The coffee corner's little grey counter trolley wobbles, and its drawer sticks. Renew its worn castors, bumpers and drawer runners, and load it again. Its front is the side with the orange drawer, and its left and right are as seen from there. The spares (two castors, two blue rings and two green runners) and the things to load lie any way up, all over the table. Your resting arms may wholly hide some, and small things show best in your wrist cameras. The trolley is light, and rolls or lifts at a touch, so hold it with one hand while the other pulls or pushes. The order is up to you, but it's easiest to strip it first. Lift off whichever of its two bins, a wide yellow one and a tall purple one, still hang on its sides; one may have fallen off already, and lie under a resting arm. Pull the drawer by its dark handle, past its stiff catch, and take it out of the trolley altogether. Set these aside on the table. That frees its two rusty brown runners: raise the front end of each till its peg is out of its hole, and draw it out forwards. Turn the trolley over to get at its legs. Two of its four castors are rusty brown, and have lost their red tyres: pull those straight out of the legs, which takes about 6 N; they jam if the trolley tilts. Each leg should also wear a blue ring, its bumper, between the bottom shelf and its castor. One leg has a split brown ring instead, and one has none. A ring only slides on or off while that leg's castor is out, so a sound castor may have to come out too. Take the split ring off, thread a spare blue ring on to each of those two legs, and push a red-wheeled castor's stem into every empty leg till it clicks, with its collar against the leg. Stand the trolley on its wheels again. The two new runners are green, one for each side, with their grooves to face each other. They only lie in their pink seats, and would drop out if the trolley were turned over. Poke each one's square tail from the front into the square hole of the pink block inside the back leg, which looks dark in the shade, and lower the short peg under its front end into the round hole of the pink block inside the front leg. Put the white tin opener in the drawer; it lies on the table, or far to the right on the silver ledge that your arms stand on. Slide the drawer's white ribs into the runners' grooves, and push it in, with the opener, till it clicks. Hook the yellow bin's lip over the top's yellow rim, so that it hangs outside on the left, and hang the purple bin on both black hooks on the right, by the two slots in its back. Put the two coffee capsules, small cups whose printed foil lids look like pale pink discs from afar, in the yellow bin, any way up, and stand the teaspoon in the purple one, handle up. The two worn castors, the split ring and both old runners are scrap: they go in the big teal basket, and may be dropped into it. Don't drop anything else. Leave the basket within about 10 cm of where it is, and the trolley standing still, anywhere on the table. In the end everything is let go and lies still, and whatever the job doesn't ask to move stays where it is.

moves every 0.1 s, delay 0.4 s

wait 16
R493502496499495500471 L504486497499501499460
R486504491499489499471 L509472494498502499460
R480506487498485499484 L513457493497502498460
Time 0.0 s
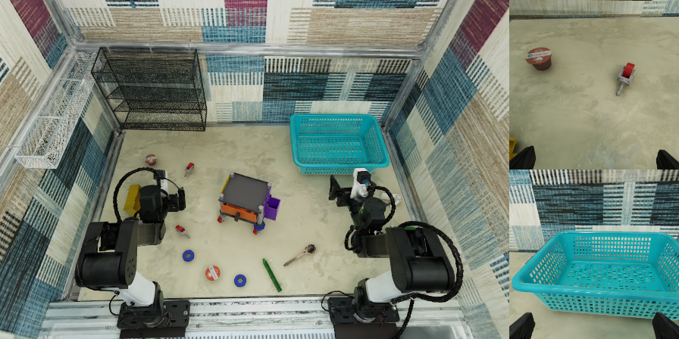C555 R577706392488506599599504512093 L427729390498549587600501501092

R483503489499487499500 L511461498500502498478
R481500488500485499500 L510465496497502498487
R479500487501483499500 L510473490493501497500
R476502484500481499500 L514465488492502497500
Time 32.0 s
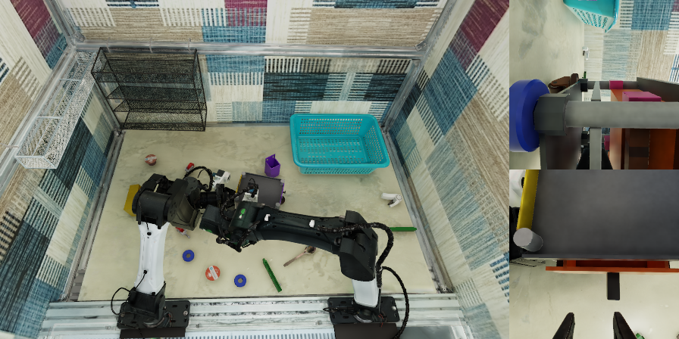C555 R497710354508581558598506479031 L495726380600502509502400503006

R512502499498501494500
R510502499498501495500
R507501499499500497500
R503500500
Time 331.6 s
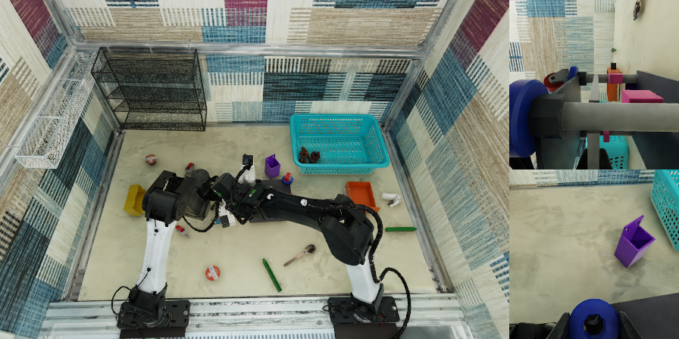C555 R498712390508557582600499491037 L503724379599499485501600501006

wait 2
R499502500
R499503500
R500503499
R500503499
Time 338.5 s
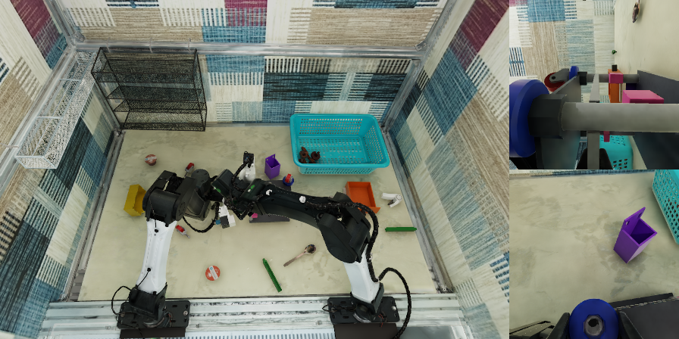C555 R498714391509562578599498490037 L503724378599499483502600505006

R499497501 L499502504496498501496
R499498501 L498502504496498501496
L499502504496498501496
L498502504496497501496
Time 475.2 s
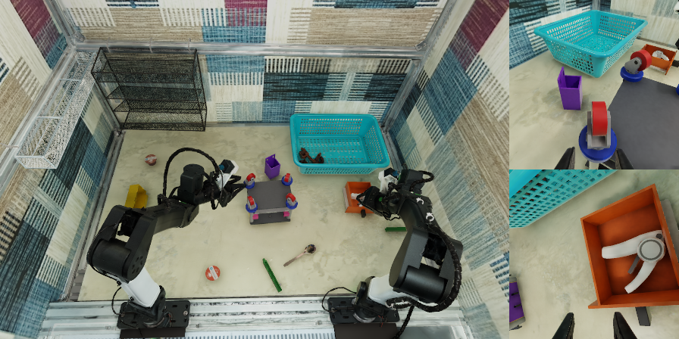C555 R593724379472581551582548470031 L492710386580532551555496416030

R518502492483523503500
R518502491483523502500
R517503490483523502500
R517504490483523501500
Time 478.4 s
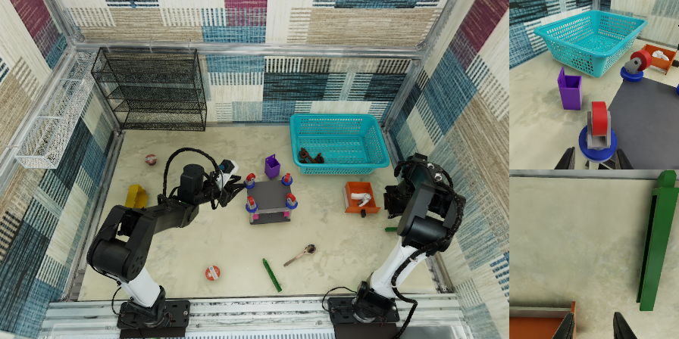C555 R618735372499600497503498400031 L492710386580532551555496416030

R500497501
hold
hold
hold
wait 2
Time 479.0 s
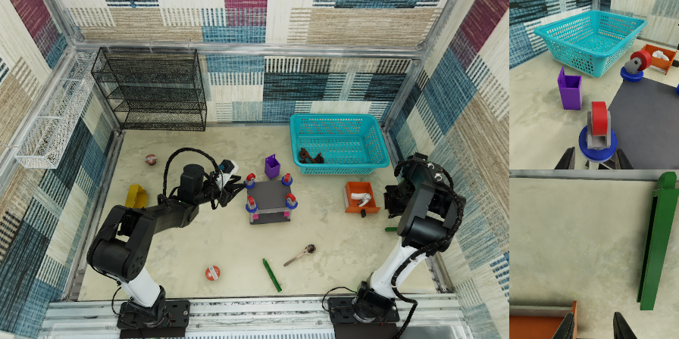C555 R618735373499600498504498400031 L492710386580532551555496416030

R495503490500499493500
R491506479500498486500
R490508475500498483500
R492508482501499484500
R499508490502501485500
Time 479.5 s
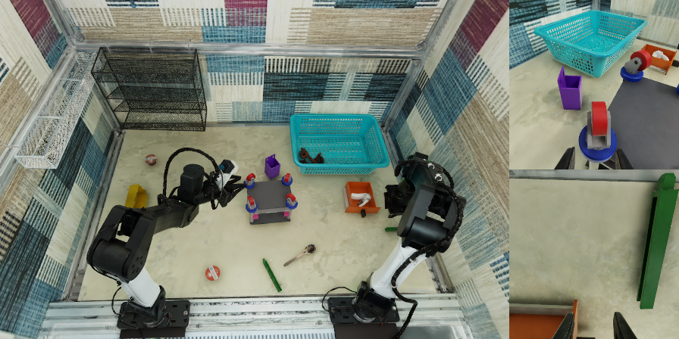C555 R618734372500600499504499400031 L492710386580532551555496416030

R501510490502502486500
R499510488501502486500
R498509488501502487500
R500507492501502490500
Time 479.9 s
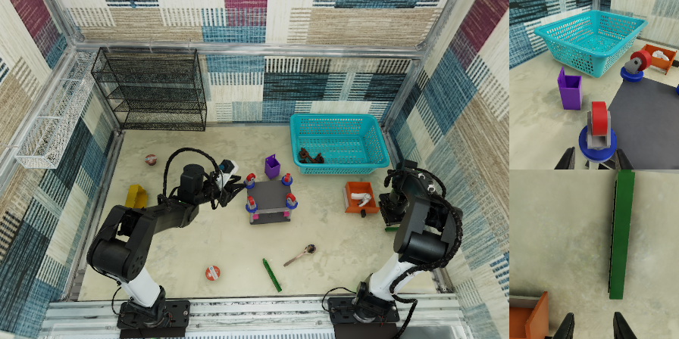C555 R614735364515599499508498400031 L492710386580532551555496416030

R503509496501503493500
R506511499501503495500
R505514499501502497500
R504516499
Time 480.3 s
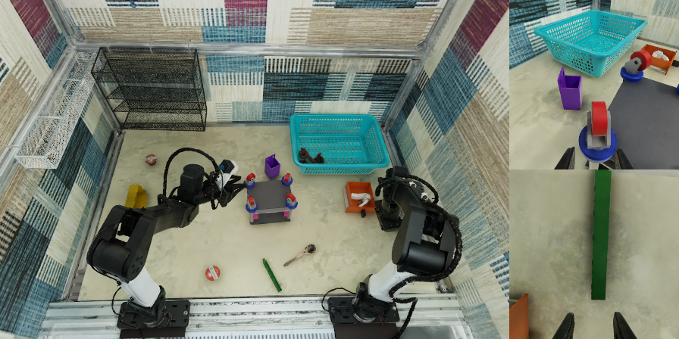C555 R613736360526597499509497400031 L492710386580532551555496416030

R504517499
R504518499
R504517497
R503517496497501499500
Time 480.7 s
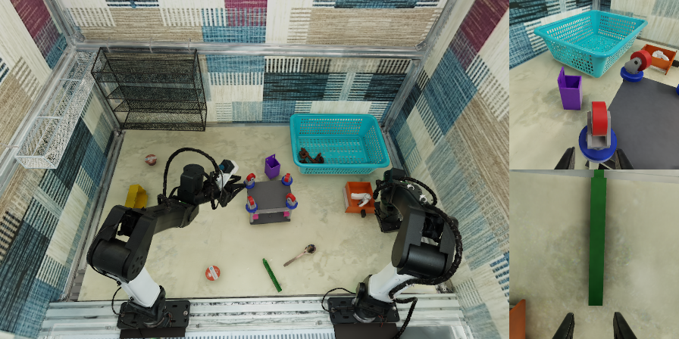C555 R614737360528596501508499400031 L492710386580532551555496416030

R502515495497501500500
R501514495497501500500
R501514495497501500500
R500514495496501500500
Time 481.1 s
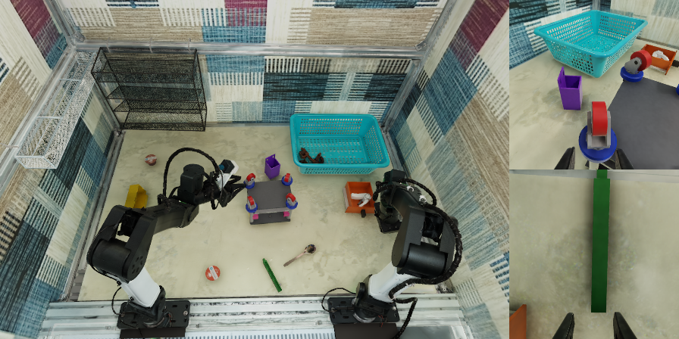C555 R614738361529596503507501400031 L492710386580532551555496416030

R500511495497501500500
R501506497
hold
hold
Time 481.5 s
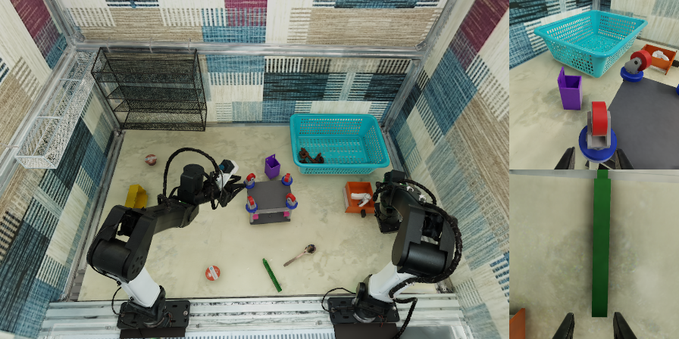C555 R615741360529596501507499400031 L492710386580532551555496416030

hold
hold
hold
R500500500500500500469
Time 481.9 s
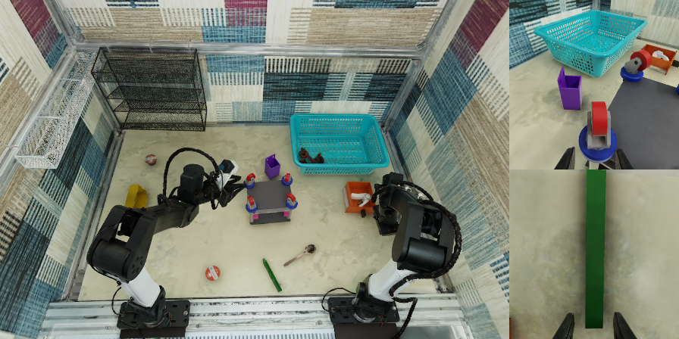C555 R615742360529596501507499400031 L492710386580532551555496416030

R499500500500500500469
R499500500500500500488
R500500500500500500490
R500500500500500500490
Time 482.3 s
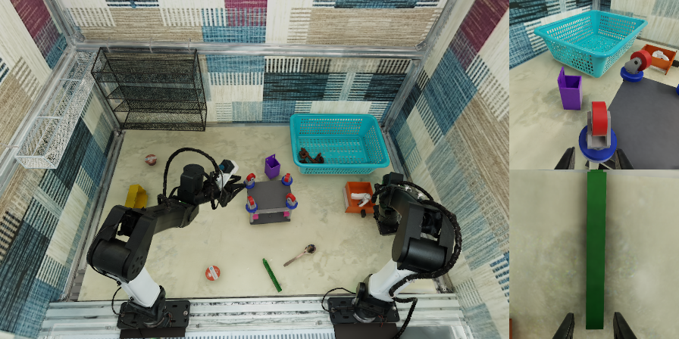C555 R615742360529596501507499400013 L492710386580532551555496416030

R499500500500500500490
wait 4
R497495500 L487503494499495499488
R494489500 L473507489498490497488
R492485499 L461509483497485496493
R487473499500496500490 L464508486493486491500
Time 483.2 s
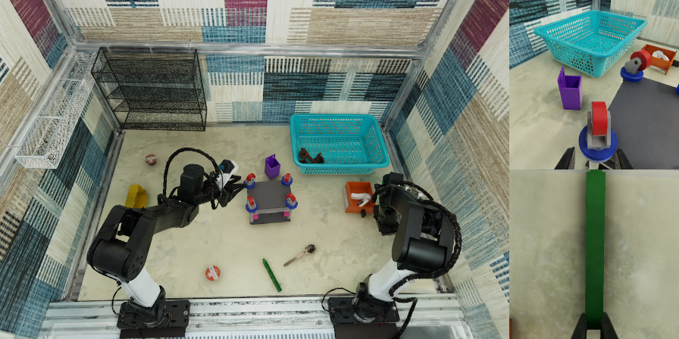C555 R615742360529596501506499400011 L492710386580532551555496416030

R484462501502492499490 L473504491490488486500
R481460501503485499490 L483504496487491482500
R479466498503479499490 L490506495484494479500
R477475494501474499490 L497507495483498478500
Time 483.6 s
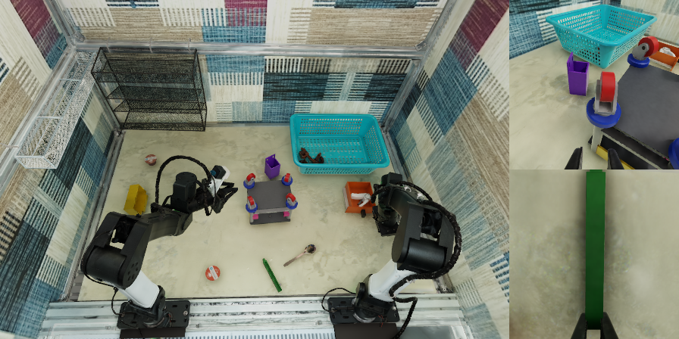C555 R613741358529596498507496400011 L483714382575533557563490423019

R476482491500471499490 L500511494481500478500
R475486489499470500490 L501513494479501478500
R475486490499470500490 L502511493479502478500
R474485492500469500490 L503511493479503479500
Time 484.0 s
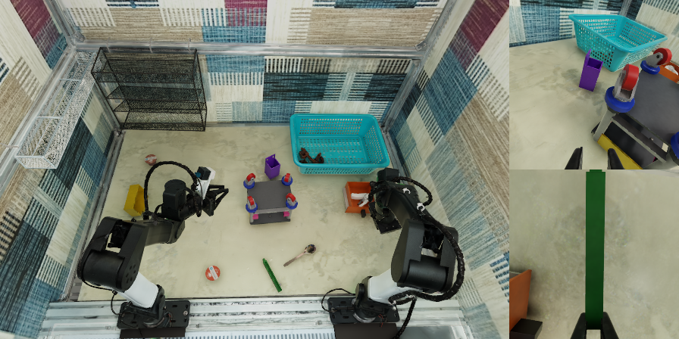C555 R607730359530595508522501402011 L478714382574527561567469432019

R472486492500468501490 L503511493479503479500
R472487491500468501490 L503511493478504480500
R472487492499468502490 L503510494478504480500
R471488492499468502490 L505508495478505481500
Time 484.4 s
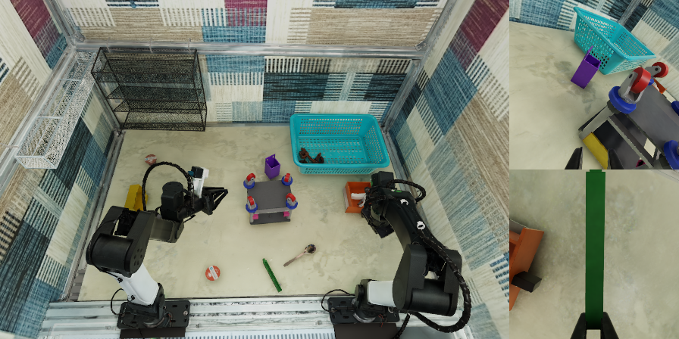C555 R601726355530594515547500412011 L477718382579523557558444442019

R471488491499468502490 L506507496478505481500
R470488491500468502490 L509505499478507481500
R471487490500468502490 L511504500478507482500
R470487490500468502490 L516504501478509483500
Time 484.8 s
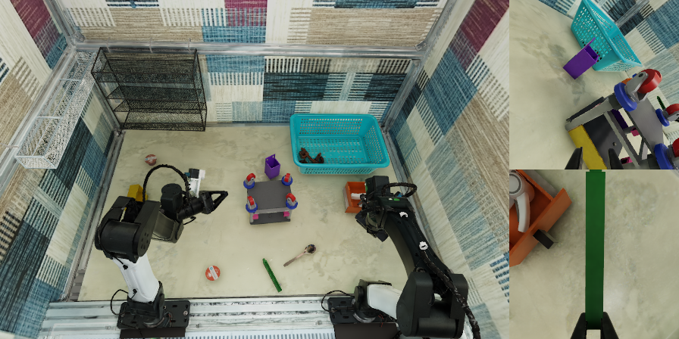C555 R594722353525594524570499429011 L478722381584520551545422456019

R470487490500468501490 L519504501478510483500
R470487491500468501490 L525504503478512483500
R470486491501468502490 L529504503478514484500
R470484492502468502490 L528503501481513486500
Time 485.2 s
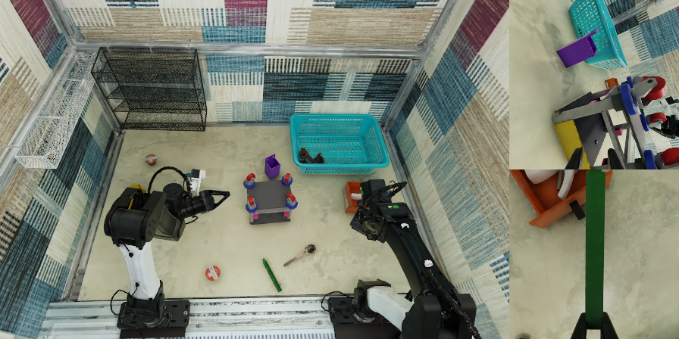C555 R587718350518594530587499452011 L480724382589515544528408473019

R470481493502468503490 L523502500484512488500
R470480494503469503490 L517503498486509491500
R473480497503472503490 L513504497489508493500
R475481498503476503490 L511504496491506495500
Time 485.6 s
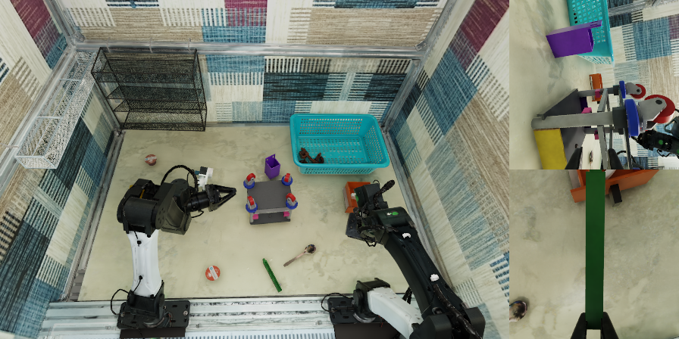C555 R580716346510594533598497478011 L488725386594507532511401490019

R481484499503483503490 L508505496493505497500
R483484500503485504490 L506506495495503499500
R484485500504486504490 L504507496496502500500
R482483500504486505490 L503508496497502500500
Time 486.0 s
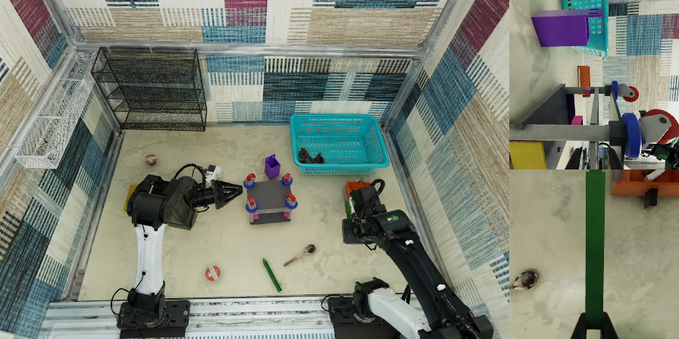C555 R575714344502594533600496503011 L492724387597502525502400499019

R481483501504485505490 L503508496497502500500
R481482501504485505490 L503508496
R483484501504487505490 L503507496
R485485501504490505490 L502504498
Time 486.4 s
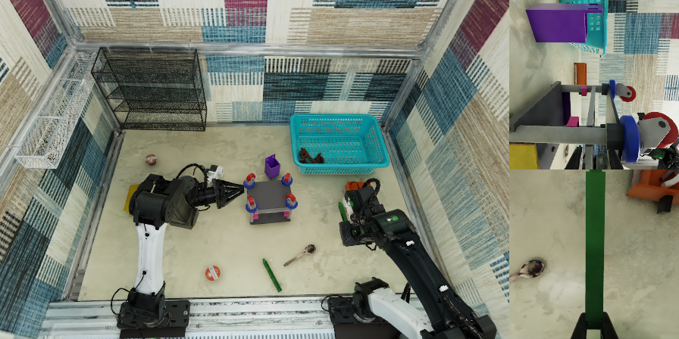C555 R572713343499594533599496514011 L492724387597501524501400501019

R488487502504492505490 L501502499
R489487503504494505490
R489487503504495505490
R489487503504495505490
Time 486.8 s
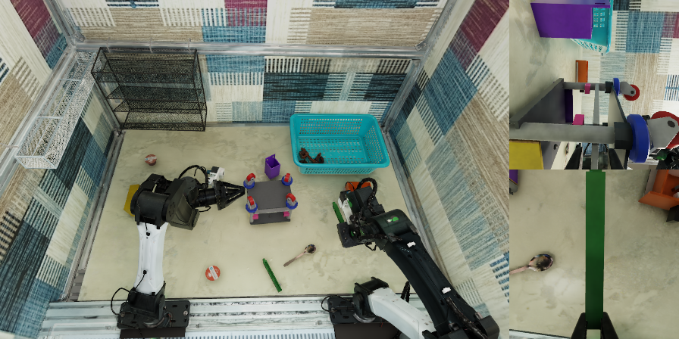C555 R570712342496594533597496522011 L493725386597501522501400503019

R491489503503496504490
R494493502502497503490
R497497501
hold
